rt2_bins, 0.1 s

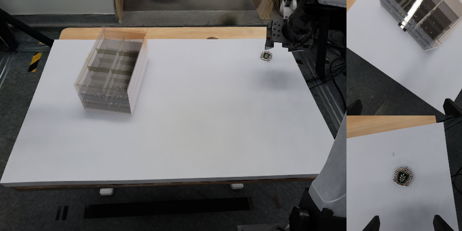R 498 -408 82, 41 -7 -91, -17 -99 0, 65. L 384 270 217, 19 -42 -89, -82 -56 9, 95. Camera -51 -58 534, 57 -5 -82, -6 -100 3

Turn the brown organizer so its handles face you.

0 127 128 128 129 128 128 80 134 123 123 124 125 115 0
